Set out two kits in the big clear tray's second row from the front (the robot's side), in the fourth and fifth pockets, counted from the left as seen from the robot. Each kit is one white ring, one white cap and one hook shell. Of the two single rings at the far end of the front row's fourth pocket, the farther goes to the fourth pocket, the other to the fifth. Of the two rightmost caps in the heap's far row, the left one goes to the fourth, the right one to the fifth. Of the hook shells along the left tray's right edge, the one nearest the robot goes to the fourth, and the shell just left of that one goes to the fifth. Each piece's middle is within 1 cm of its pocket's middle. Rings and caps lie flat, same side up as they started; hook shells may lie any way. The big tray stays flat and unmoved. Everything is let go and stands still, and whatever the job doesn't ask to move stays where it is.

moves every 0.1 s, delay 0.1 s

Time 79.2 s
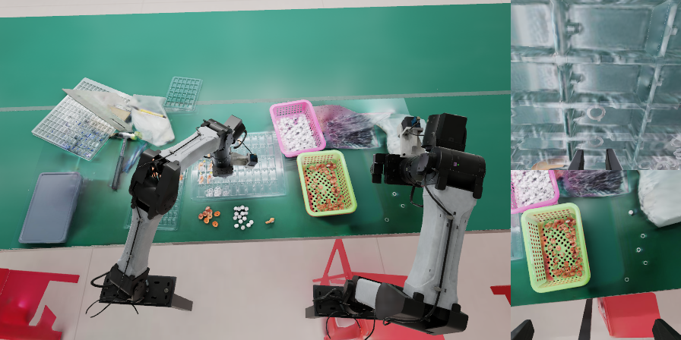C562 R584665338502589545600501494094 L472740373499600498509498400019

hold
L500498500
L501497500
L501495501
L501494501
L501491501
L501488501
L501485501
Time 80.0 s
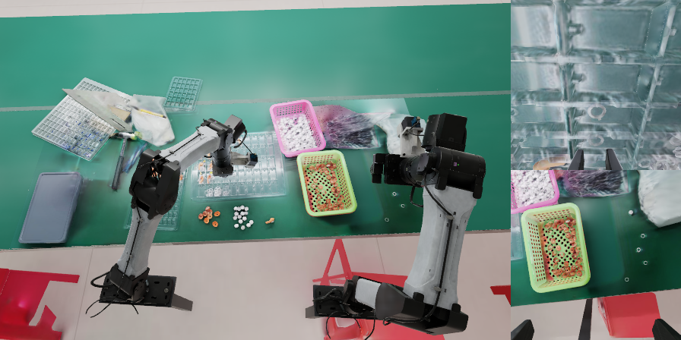C562 R584665338502589545600501494094 L472739373499600498509498400019

L500483500
L500481499
L499480498
L499481498
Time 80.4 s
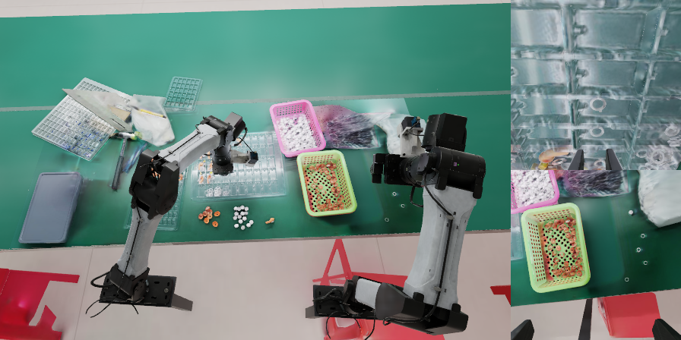C562 R584665338502589545600501494094 L472736374499600498509498400019

L500482499
L507484491501497500500
L514484483501493500500
L522483474501489501500
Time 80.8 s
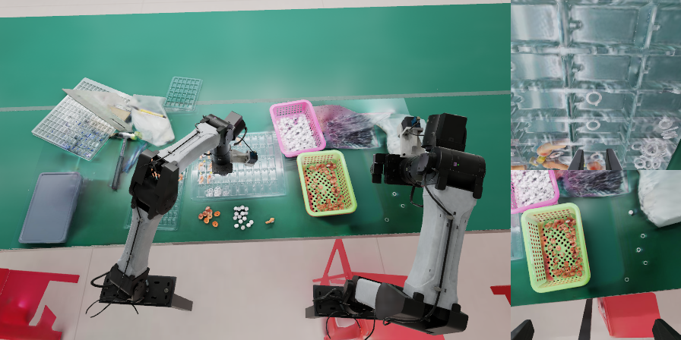C562 R584665338502589545600501494094 L472735373498600496509497401019

L530482464501487501500
L530478467503487501500
L528476468503485500500
L526476469503482500500
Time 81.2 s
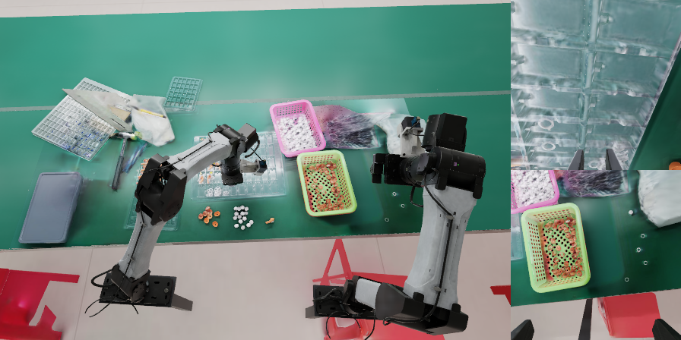C562 R584665338502589545600501494094 L480736362495600494519495402019

L523478470503483501500
L522480470502483501500
L519481473502485501500
L515481478502486500500
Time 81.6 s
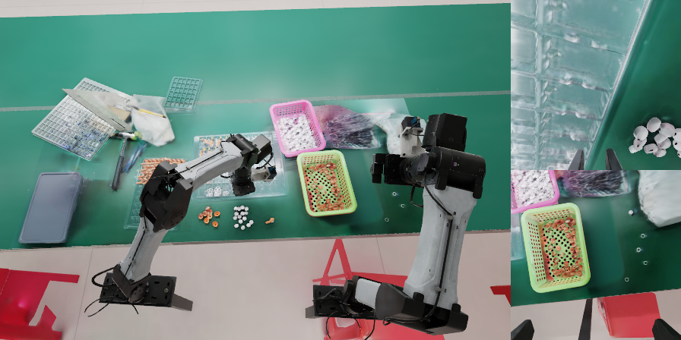C562 R584665338502589545600501494094 L487735353493600494532497405019

L511481481502487500500
L508481485502490500500
L507483487502493499500
L506485488502495499500
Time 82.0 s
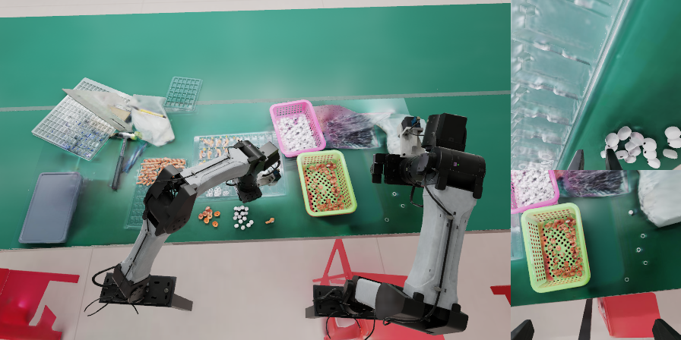C562 R584665338502589545600501494094 L491735348491599493542498409019

L505487489502497498500
L506487489503498498500
L507487491503499497500
L509485493504499496500
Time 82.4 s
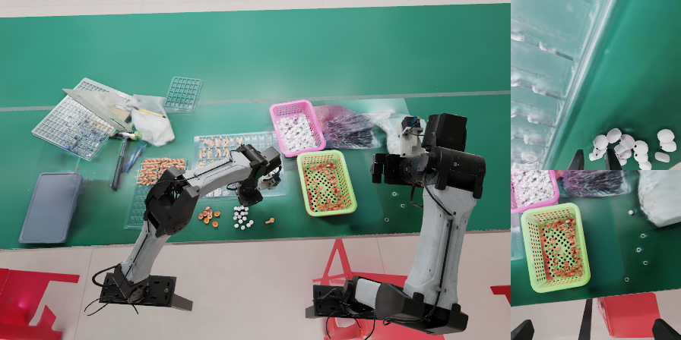C562 R584665338502589545600501494094 L490737345489599492544497410019

L509483496504499496500
L508482498504499496500
L507481499504499496500
L507481499504499496500
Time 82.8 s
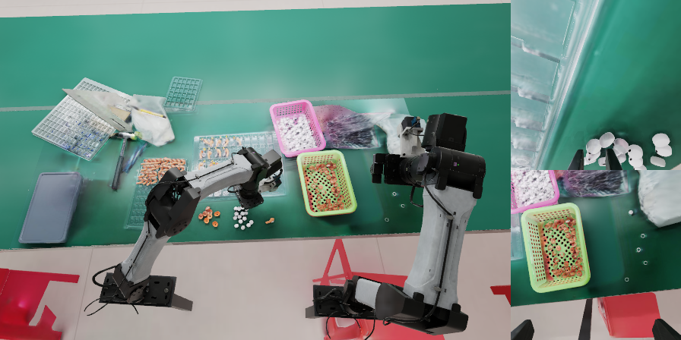C562 R584665338502589545600501494094 L491738344489599492544498410019

L507481498504500496500
L506481498504500496500
L505483499503500496500
L503490500
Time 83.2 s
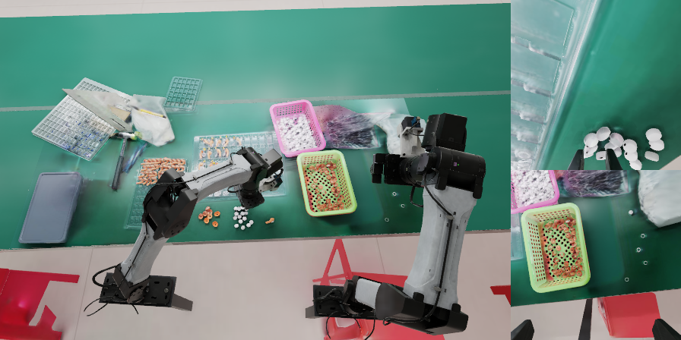C562 R584665338502589545600501494094 L492735344492600494544499410019

L501498500
L499503499
L499504499
L499504499
L499503500
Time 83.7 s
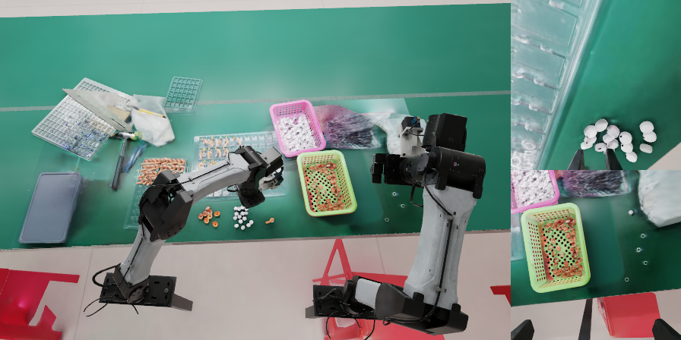C562 R584665338502589545600501494094 L493733344494600496545499410019

L500503500
L500503500
L500502500
L500502500
L500503500
L501509497
L502514496
L502516494
L503516496
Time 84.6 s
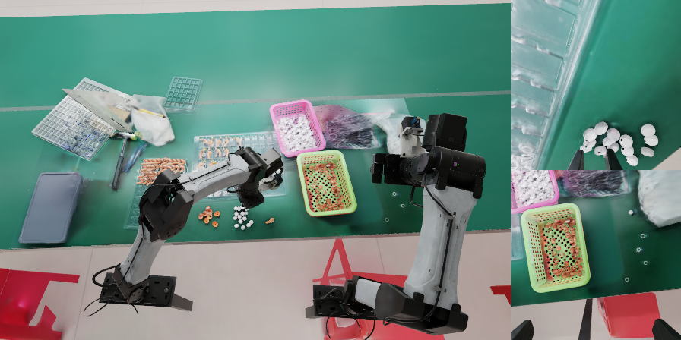C562 R584665338502589545600501494094 L493734344494600496545499411019

L503515497
L502515499
L501516498
L501516498
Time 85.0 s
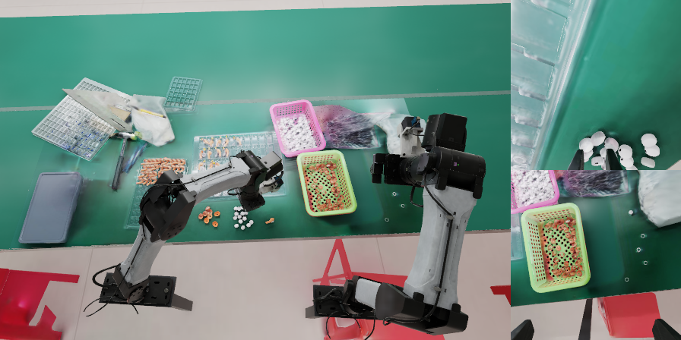C562 R584665338502589545600501494094 L493737343494600496544499410019

L501516498
L501513498
L501511498
L501508498
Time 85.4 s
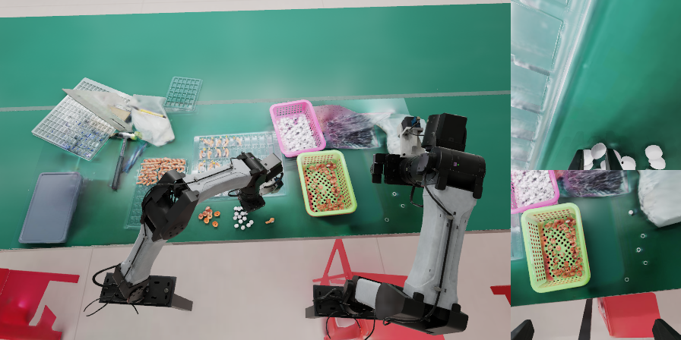C562 R584665338502589545600501494094 L493739343494600496545499410019

L500507497
L500507497
L500507497
L500506497
L500504498
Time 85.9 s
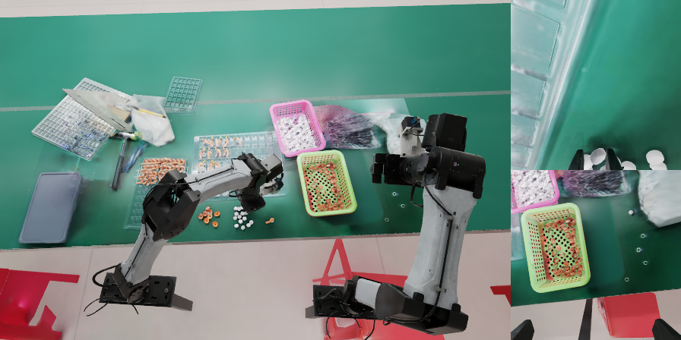C562 R584665338502589545600501494094 L493741343494600496545499410019

hold
hold
hold
L500500500500500501490
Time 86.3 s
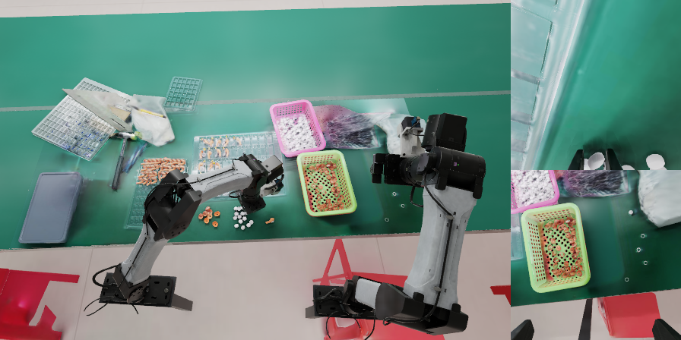C562 R584665338502589545600501494094 L493741343493600496545499410019

L500500500500500501490
L500500500500500500494
hold
hold
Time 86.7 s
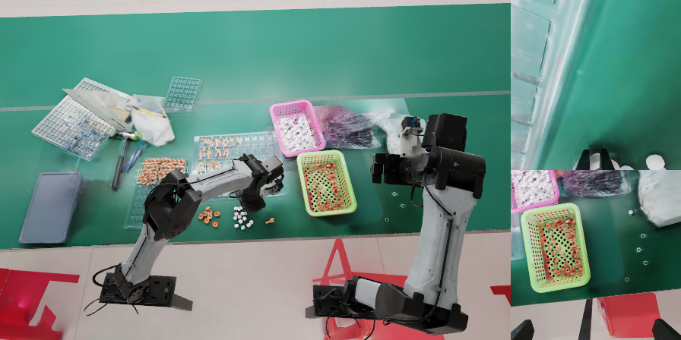C562 R584665338502589545600501494094 L493742343493600496545499411010

hold
L500498500
L500497500
L500495500
L500493500
L500490500
L501486500
L502482501
L502479502
